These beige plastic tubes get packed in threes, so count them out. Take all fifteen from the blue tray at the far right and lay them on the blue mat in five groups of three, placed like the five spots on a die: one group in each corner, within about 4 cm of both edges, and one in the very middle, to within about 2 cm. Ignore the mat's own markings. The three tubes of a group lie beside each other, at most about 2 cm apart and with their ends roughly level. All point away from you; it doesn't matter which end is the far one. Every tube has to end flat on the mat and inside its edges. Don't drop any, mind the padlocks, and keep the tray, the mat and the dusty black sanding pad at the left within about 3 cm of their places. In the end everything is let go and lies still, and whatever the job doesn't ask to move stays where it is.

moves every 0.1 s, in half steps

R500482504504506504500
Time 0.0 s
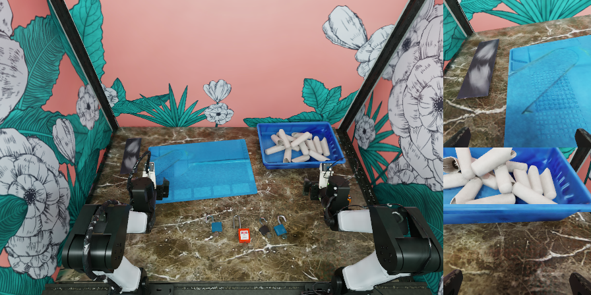C551 R594705377512549586599490491097 L430704376483543589598519510096

R501464508507510505500
R502448532511522511500
R500430556518528514500
R501426582522538520500
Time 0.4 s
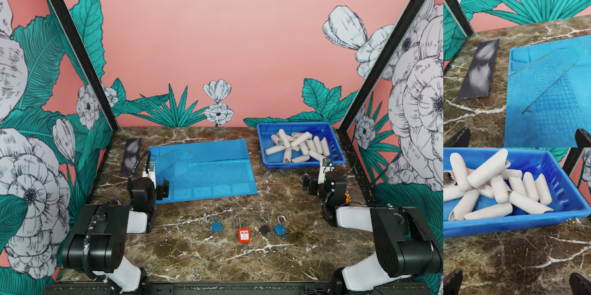C551 R594700381518546587598494483097 L430704376483543589598519510096

R508444590519546522500
R510470587513550525488
R512476585511552525488
R514480555510540519493
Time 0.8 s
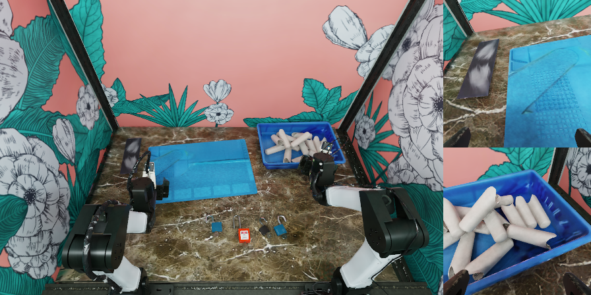C551 R593695396531543585593506463085 L430704376483543589598519510096

R514478555510540519480
R513480561510542519480
R508476584513546523470
R504474586515548522480
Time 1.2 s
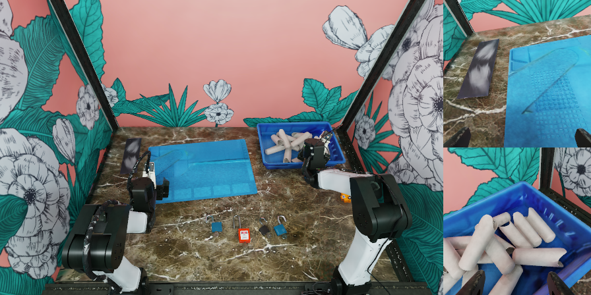C551 R594692408542542581583517448051 L430704376483543589598519510096

R507480580515550524487
R509486576513552523500
R506496570511550523500
R505502558508546519500
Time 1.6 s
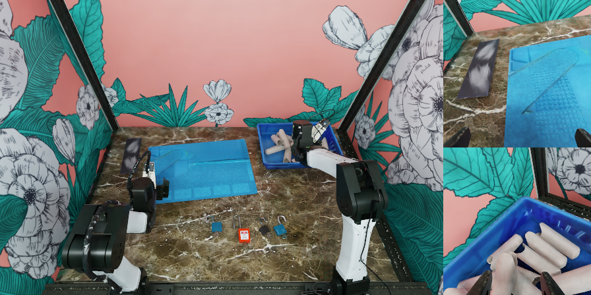C551 R593689424554541573567532433044 L430704376483543589598519510096

R504506534506536515500
R502520516499530510500
R499526506497524506500
R495528509496520502500
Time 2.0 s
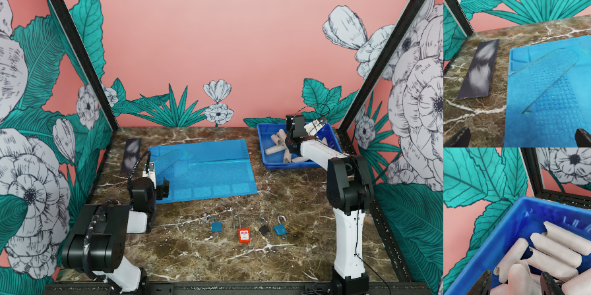C551 R593691429560543567556537426044 L430704376483543589598519510096

R493526507496516502500
R496516502496512500500
R498510498498510498500
R498508496498508496500
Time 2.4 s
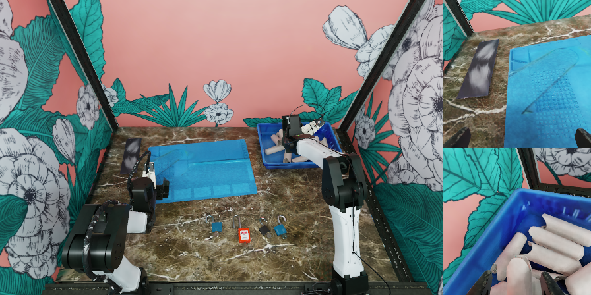C551 R592695430562546564552536423044 L430704376483543589598519510096

R494510499498506496500
R492514499496504496500
R494512499496504496500
R496504498498504496500
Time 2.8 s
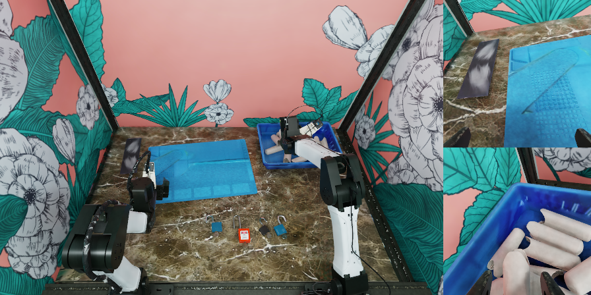C551 R591698429562547562552535422044 L430704376483543589598519510096

R498498500500504496500
R498494500502504496500
R500494500502504496500
R500494500502504496500
R500494500502504496500
R500494500502504496500
R500494500502504496500
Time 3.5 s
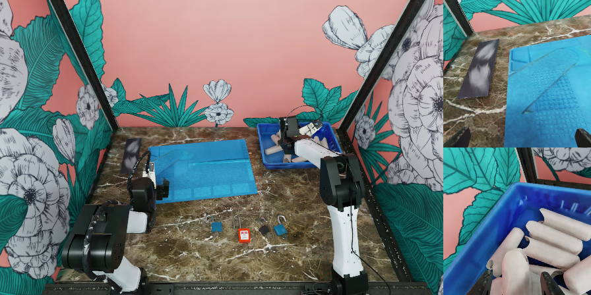C551 R591698429563547562552534422044 L430704376483543589598519510096

R498496502
R498496502
hold
hold
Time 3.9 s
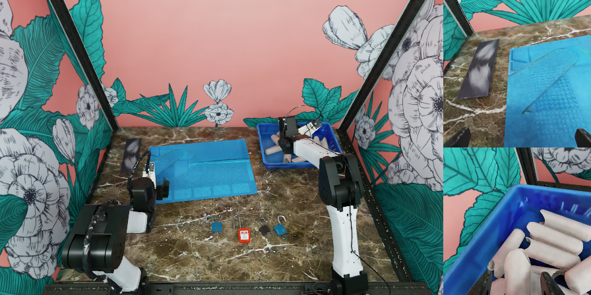C551 R591697429564546562551534421044 L430704376483543589598519510096

hold
R492512501498500500500
R482524500496498500500
R470542497492496501500
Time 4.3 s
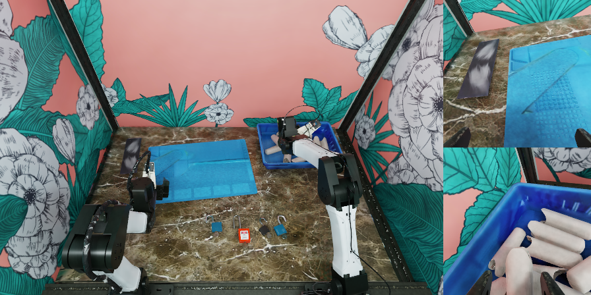C551 R589699430564546562551534421044 L430704376483543589598519510096

R461556494490494501500
R467550496492496499500
R477540495492496499500
R488526497
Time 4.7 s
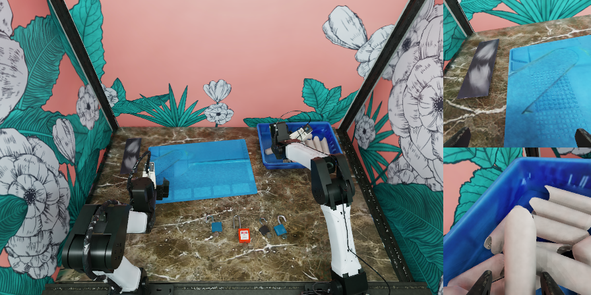C551 R584707429562549561554530421044 L430704376483543589598519510096

R492518497
R494518497496500500500
R494522497496498498500
R496516496
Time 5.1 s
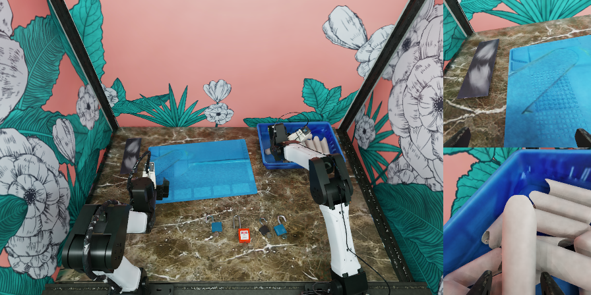C551 R583709429562549561554529421044 L430704376483543589598519510096

R498510498
R500508498498500500465
R500508498498500500465
R500508498496500500483
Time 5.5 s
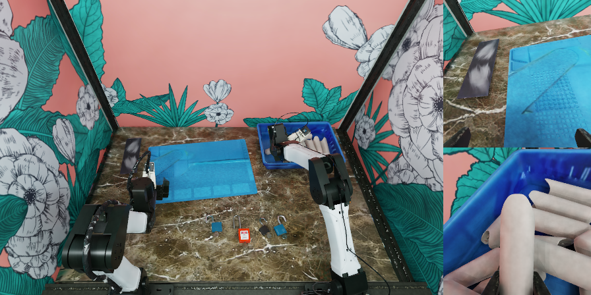C551 R583709429562549561554529421026 L430704376483543589598519510096

R498508498496498500484
R498508498496498500484
R500508496496498500484
R498476500504498502490
R496442502510498503490
R488400503511494505490
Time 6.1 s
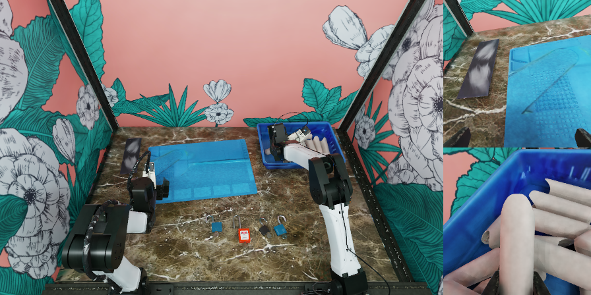C551 R583709429562549561554529421026 L430704376483543589598519510096

R480356502513488507490
R482360502513488507490
R456372499513480507490
R432406490507476505490
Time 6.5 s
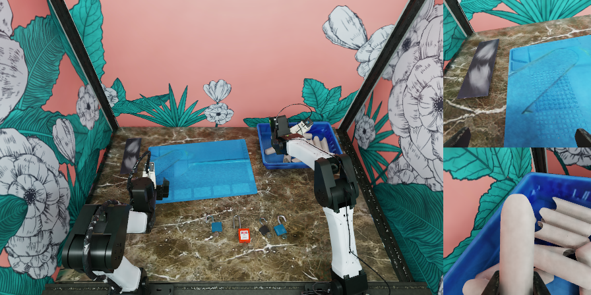C551 R580695429559547566556534425026 L430704376483543589598519510096

R411436480498470504490
R427456480496474504490
R431464476494474505490
R435466473496474504490
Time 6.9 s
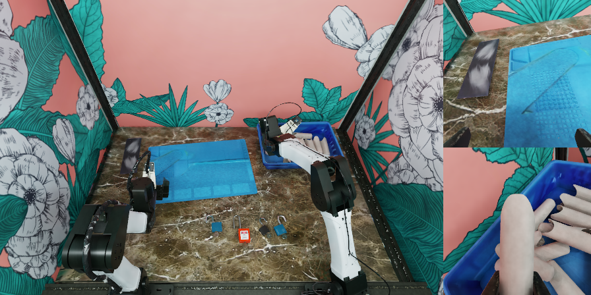C551 R566693427551548571565533431026 L430704376483543589598519510096

R424468470496470504490
R439466475498476504490
R427462476499474506490
R425462476501472506490
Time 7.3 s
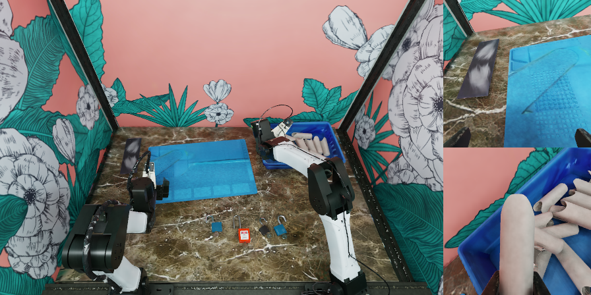C551 R556694423543551574572531437026 L430704376483543589598519510096

R416466473499470506490
R433464477501476506490
R429464478501474508490
R427466476501474508490
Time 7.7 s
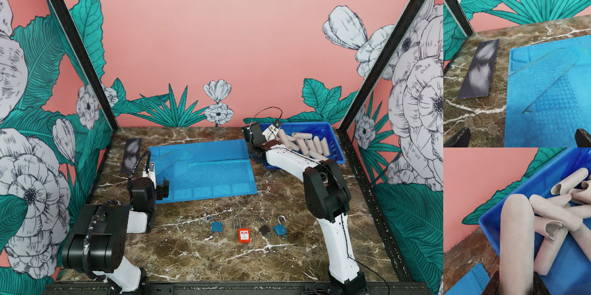C551 R544695420534553577578530445026 L430704376483543589598519510096

R418468473499470508490
R433466477501474508490
R429468476501474508490
R427468476501474508490
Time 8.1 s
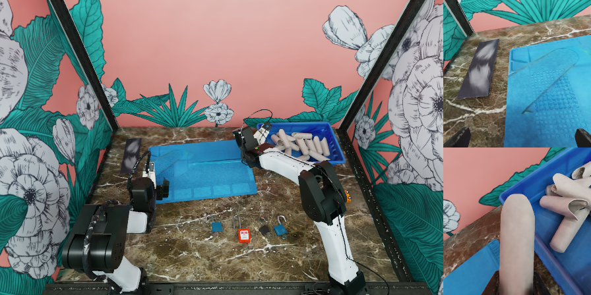C551 R533696417525555579583530453026 L430704376483543589598519510096

R417470475501470508490
R429468480501474508490
R425470480501474508490
R424472483501474508490
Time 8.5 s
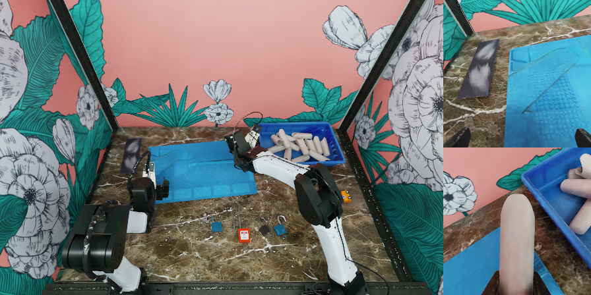C551 R523696413516557580587530462026 L430704376483543589598519510096

R411474482501470510490
R424478485501474508490
R422490483499472506490
R418498483499472506490
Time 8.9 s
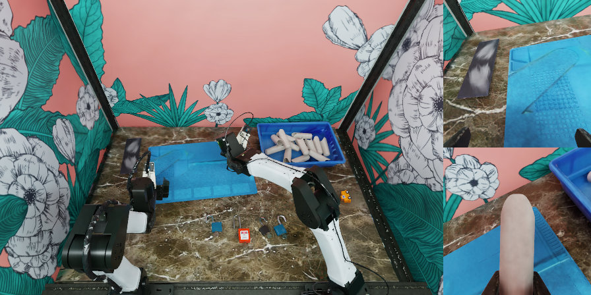C551 R512694409506557582590532471026 L430704376483543589598519510096

R407504482497470506490
R422506485496474504490
R419508481496472504490
R419508479496472504490
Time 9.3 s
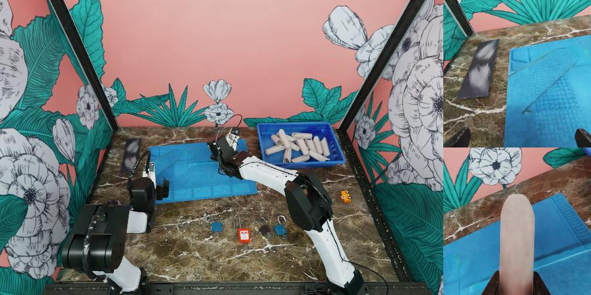C551 R500696406496558581592533481026 L430704376483543589598519510096

R409508478494468505490
R424506483496474504490
R421508479494472503490
R421512477494472503490
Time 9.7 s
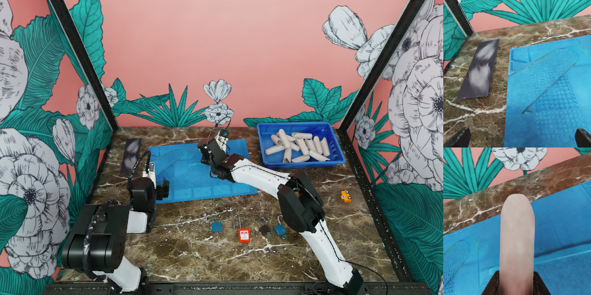C551 R488697404487559579593534490026 L430704376483543589598519510096

R408514474494468503490
R427512476494472503490
R424516472494470501490
R422516473492470501490
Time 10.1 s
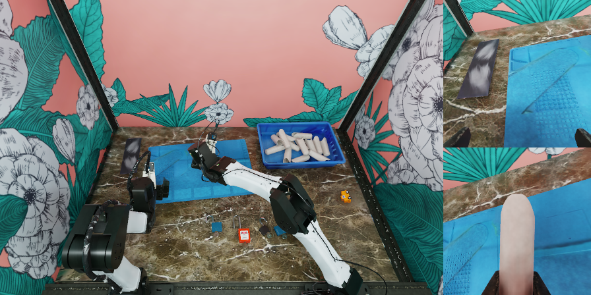C551 R477700401478561576594535500026 L430704376483543589598519510096

R417514475494470501490
R433514475494474501490
R447522476492478499490
R460526480492480497490
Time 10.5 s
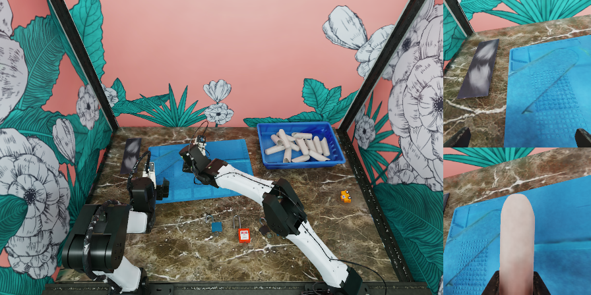C551 R467703398471562573593535508026 L430704376483543589598519510096

R464526486492482497490
R468526486494484497490
R472520483494484499490
R476516485494486499490
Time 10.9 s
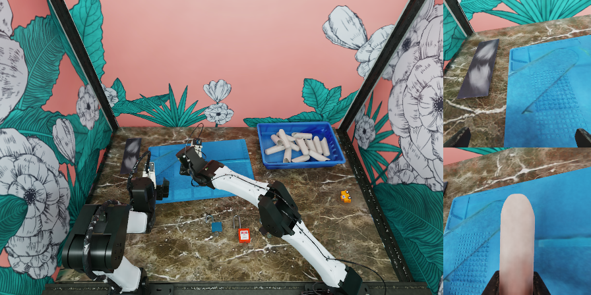C551 R464707397469565570594533510026 L430704376483543589598519510096

R481514488496488500490
R483512492496490500490
R487516491496492500490
R487518491496492500490
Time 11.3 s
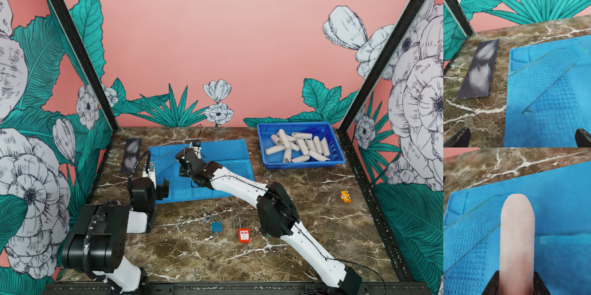C551 R464709396470566569594532511026 L430704376483543589598519510096

R487512491496492500490
R487506493498492502490
R487500493498492502490
R487496495498492502490
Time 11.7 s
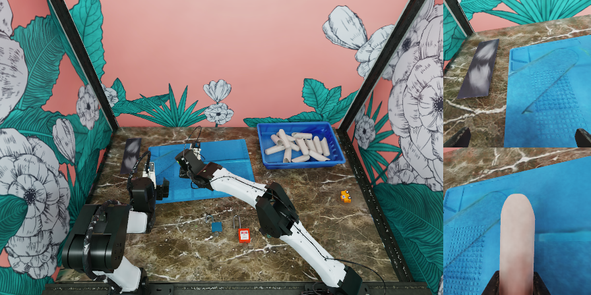C551 R464711396470567568594532511026 L430704376483543589598519510096

R487496495498492502490
R487496495498492502490
R487498493498492502490
R487500493498492502490
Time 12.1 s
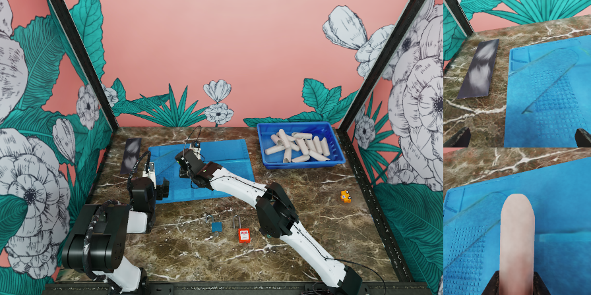C551 R464711396470567568594532511026 L430704376483543589598519510096

R487500493498492502490
R487500493498492502490
R487500493498492502490
R487500495498492502490
R489500495498492502490
R492498497
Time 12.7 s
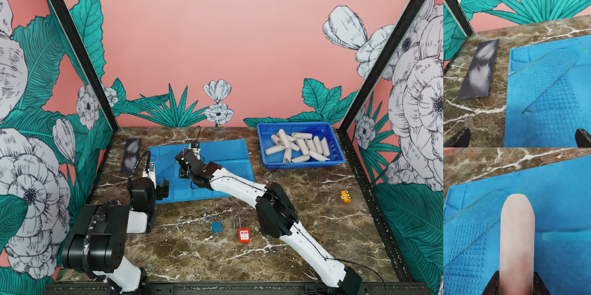C551 R463711395469567567594532512026 L430704376483543589598519510096

R494498499
R494496499
R496496498
R496496500
R496496500
R496496500
R496496500
R496496500
R496496500
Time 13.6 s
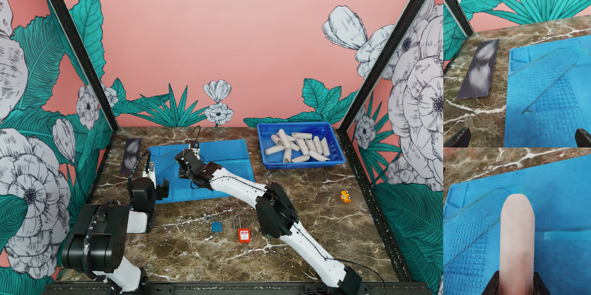C551 R463711395468567566594532513026 L430704376483543589598519510096

R496496500
R498496500
R498496502
R498496502
R500516504
R503534508500502498490
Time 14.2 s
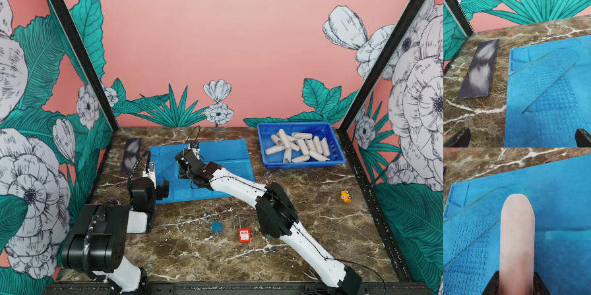C551 R462711395467567566594532514026 L430704376483543589598519510096

R505544506
R508552503497502494490
R508540503
R508530503498502496490
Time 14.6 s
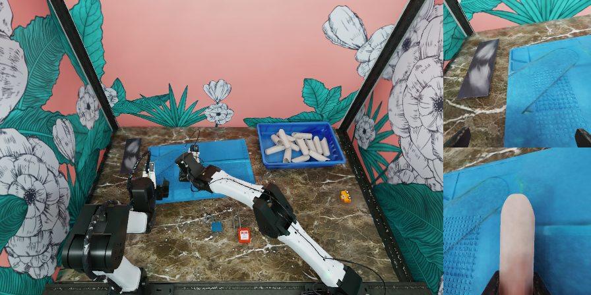C551 R462717395468569565594531513026 L430704376483543589598519510096

R508528503
R508532503498502496490
R508526503
R507518505
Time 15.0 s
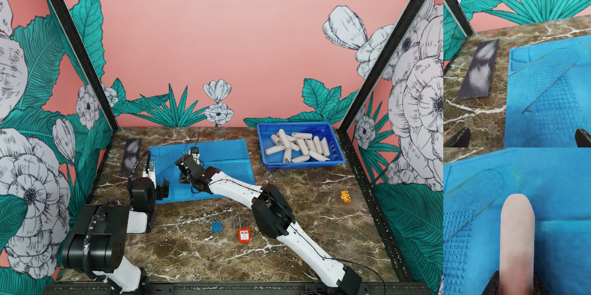C551 R463720394469570564595530513026 L430704376483543589598519510096

R507508505500502498514
R507508505500502500508
R507508505500502498506
R509512505
